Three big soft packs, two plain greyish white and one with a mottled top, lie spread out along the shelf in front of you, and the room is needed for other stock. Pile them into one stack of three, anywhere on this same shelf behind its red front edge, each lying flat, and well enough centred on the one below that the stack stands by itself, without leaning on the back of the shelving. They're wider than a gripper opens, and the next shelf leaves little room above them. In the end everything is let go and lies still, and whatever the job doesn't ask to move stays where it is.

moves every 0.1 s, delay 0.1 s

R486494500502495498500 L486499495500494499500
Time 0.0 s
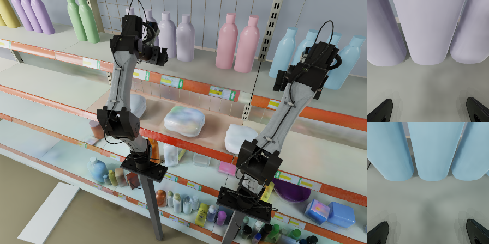C544 R597606404529558576593501464093 L473603454535554577591499459092

R472487499504489496500 L472498490500489499500
R469485498505488495500 L470497488501488498500
R463480495507486494500 L469494485502488498492
R459478495508484493500 L468495484501487497492
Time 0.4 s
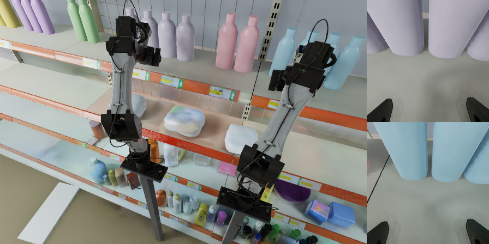C544 R591604405524555580596499472093 L464603452525554580596498472090

R464480496507485494500 L473496487501489497495
R463479495508485494500 L473493487503490498495
R461477496509484493500 L471493485503489498495
R465476496509486494500 L475493487503491499500
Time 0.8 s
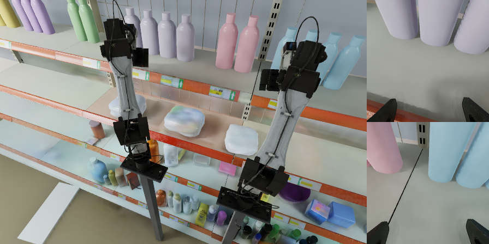C544 R579600404512550586599496488093 L451602447511554584599496490081

R465474494510487493500 L476491487503492499495
R464472495510487493500 L473490486504491499495
R470473494510489494500 L477487488505493500500
R472471492511491495500 L477486489505493501495
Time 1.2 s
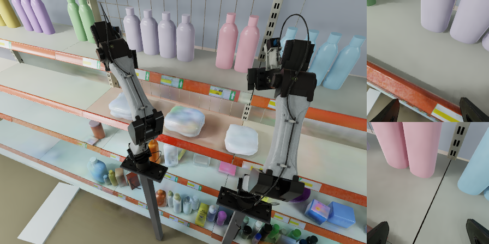C544 R565595405497544590599492507093 L439603442497554584599493508076

R469470492512490495500 L474487489505492500495
R473472493512492496500 L476488491505493501500
R475472492512493497500 L477491492504494501495
R473472492512492498500 L477493491504494501495
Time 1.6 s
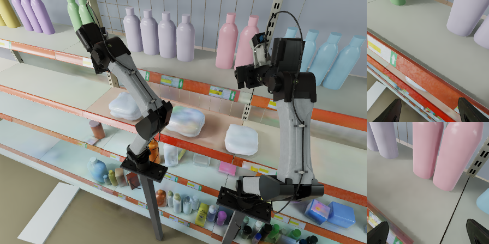C544 R553590404484537592596486522093 L429602438486553584597491523070

R477474493510493498500 L481494492504495501500
R477474493511493498500 L487504494504500500494
R472474494512492498500 L491515495504503499494
R479480495510495498500 L495515498503505499500
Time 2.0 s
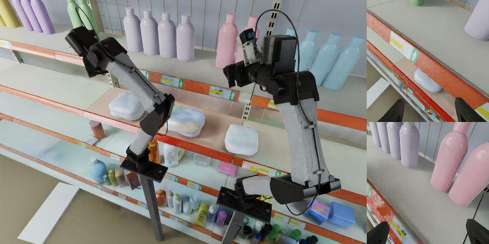C544 R541584403471529591592481535093 L421604434479552582594489531063

R486492495508498496500 L503519501504510501494
R488501495508499494500 L509525503505514502494
R486508495507498492500 L510531503504515501500
R490516492507499490500 L511531504504516502493
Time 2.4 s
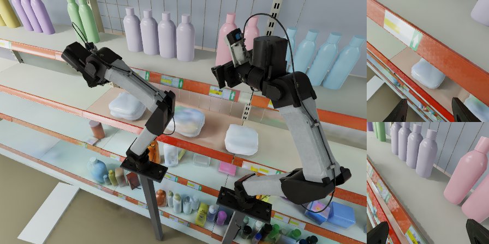C544 R531583401463523590587475543093 L420615433486553583595484526056

R494523491507501488500 L512531504505517503493
R496529490507502487500 L513532504505518503500
R502518494506504490500 L510519504506514504500
R503521495506504489500 L511519504506514504494
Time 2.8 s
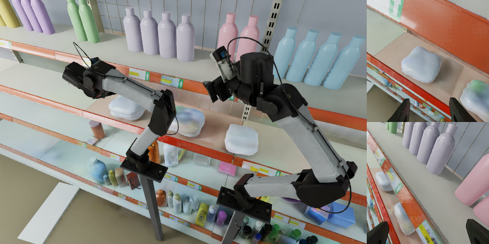C544 R525592397460524588580463547093 L423628434500554584597481513050

R501525494506503489500 L511524504505514502494
R498533491506502486500 L512532503505515501500
R501523494506503489500 L510523503505513502500
R501523495506504489500 L509523503505513501493
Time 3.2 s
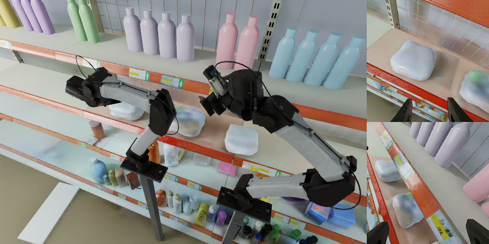C544 R521603394460526588574452548093 L426639434511553584598480500044

R500526494506504489500 L509526503505513501493
R498532492506503487500 L511533503504515500500
R502523495506504490500 L508524503505512501500
R502522495506503491500 L508523503505512502494
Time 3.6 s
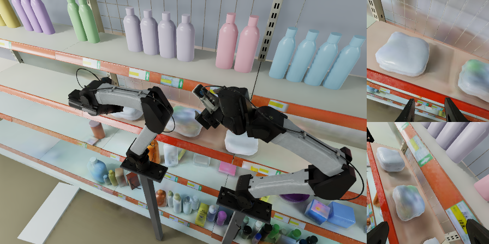C544 R518615391462528588566441547093 L429650434523553582597477488038

R500524494506503491500 L510526504505513501494
R497531492506502488500 L512531504505515501500
R499523495506502491500 L509523504505512502500
R499523496506502491500 L511521503506512503494
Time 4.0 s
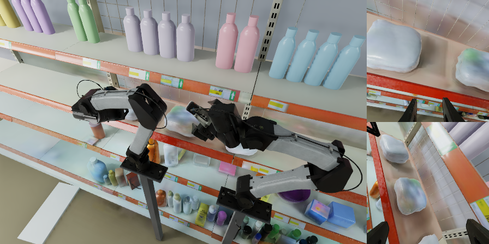C544 R515626388463530588557432547093 L432661434535553578593473477033

R498526495506502490500 L514521503506513504494
R496533494506501488500 L517526502505514503500
R499522497505502492500 L512517502505511503500
R501523501505504490500 L517515501505512504494
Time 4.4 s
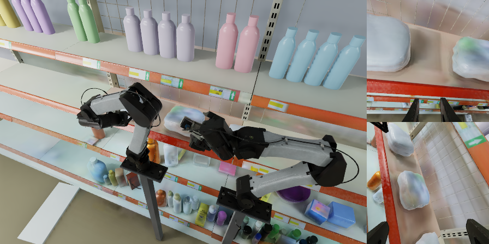C544 R512636385465531588547424545093 L436670433544551574590474465027

R501528504506504489500 L524517500505514505494
R502529504506504488500 L525517499505513505500
R506531510506505485500 L528516497505514506494
R510530516506507485500 L531515497506515507494
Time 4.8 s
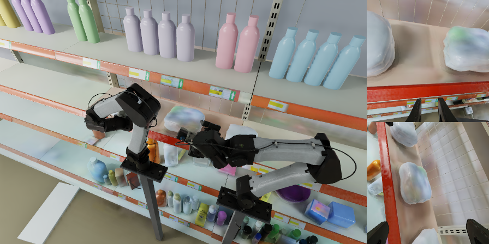C544 R511647386470532590539418542093 L444676433552551568585477452020

R512525517505507486500 L528512497506514506500
R515525520505508484500 L529513497506513506494
R516526523505509484500 L531514497506514506494
R516525522504508484500 L529512497505513504500
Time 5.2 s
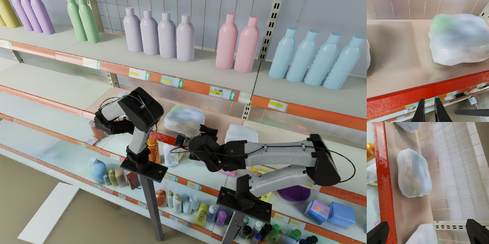C544 R514657391480532593531412537093 L454682431560552561577485438012

R517527522503508482500 L529511496505512502500
R516525521502507483500 L529512497504511502500
R516526520501507483500 L529511497504510501500
R511517513500504487500 L519504498501505498500
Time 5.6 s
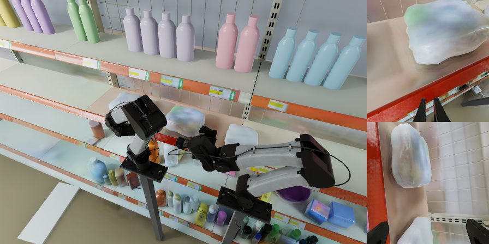C544 R518666398494531595521408532093 L464687429565553554566495425011

R509514510500503489500 L516503498500504496489
R507512510500503492500 L515503500501504498489
R508513510500504491500 L516503499501504498500
R508512509500503492500 L515502499500503497500
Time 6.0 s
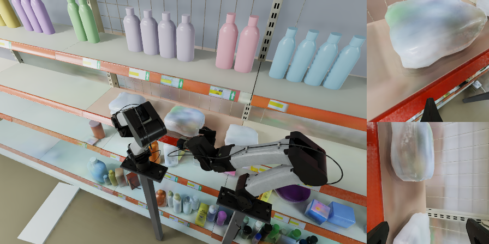C544 R521671402501532595513406532093 L469690428568554549560498420000

R507509508500503494500 L512501500500502497500
R507508507500502494500 L510502499499502496500
R506508506500502495500 L509501499499501497500
R506508506500502495500 L509501499500502497500
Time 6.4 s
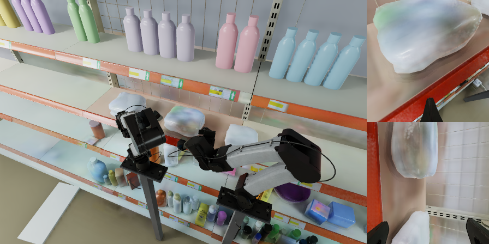C544 R522674404505532595509406531093 L472691428570554547556500417000

R506508506500502495500 L510501499500502498500
R505505504500502495500 L507501500
R504503502500501496500 L505499500
R503501502 L502499500
